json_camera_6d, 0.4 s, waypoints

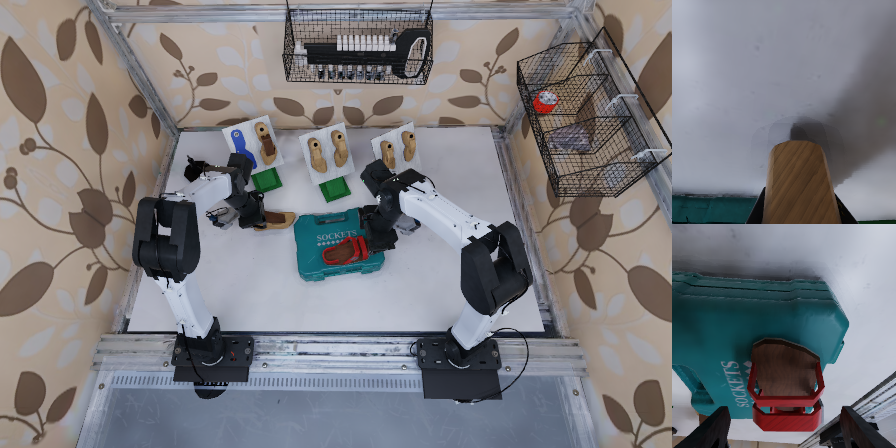R 83 40 911, -28 50 82, 22 87 -45, 74. L -218 -8 1032, 25 41 88, -22 -86 46, 34. Camera 947, -2 -47 -88
{"right": {"position": [0.083, 0.040, 0.911], "rotation": [0.935, -0.060, 0.349, 0.223, 0.865, -0.449], "gripper": 0.074}, "left": {"position": [-0.218, -0.008, 1.032], "rotation": [-0.944, 0.306, 0.121, -0.218, -0.858, 0.465], "gripper": 0.034}}

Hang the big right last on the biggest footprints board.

{"right": {"position": [0.083, 0.040, 0.911], "rotation": [0.935, -0.060, 0.350, 0.223, 0.865, -0.449], "gripper": 0.074}, "left": {"position": [-0.238, -0.046, 0.991], "rotation": [-0.985, 0.124, 0.119, -0.074, -0.929, 0.362], "gripper": 0.000}}
